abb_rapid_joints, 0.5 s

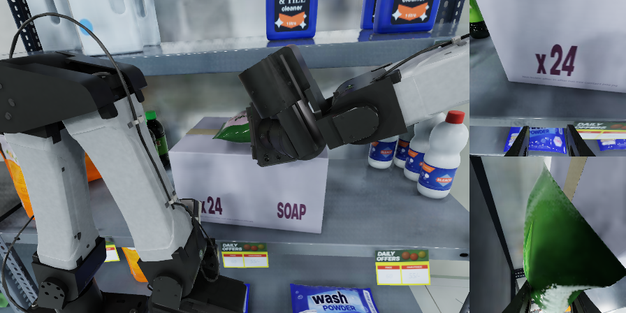R joints 76 81 56 -4 53 113, 218 25 243, 90 32 -29, -27 -11 -96, 38. L joints -93 102 25 -28 -72 -106, 153 148 26, 95 4 -30, 4 -100 0, 40. Camera -249 1 419, 89 14 -44, 13 -99 -6
T_ROB_R: MoveAbsJ [76.5,80.7,55.7,-4.1,53.4,113.0], vmax, fine, tool0;
T_ROB_R: g_MoveTo 37.9;
T_ROB_L: MoveAbsJ [-92.7,102.3,25.0,-28.3,-71.9,-106.3], vmax, fine, tool0;
T_ROB_L: g_MoveTo 39.7;

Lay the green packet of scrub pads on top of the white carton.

T_ROB_R: MoveAbsJ [68.4,90.8,60.2,3.7,48.2,111.0], vmax, fine, tool0;
T_ROB_R: g_MoveTo 0.0;
T_ROB_L: g_MoveTo 40.0;
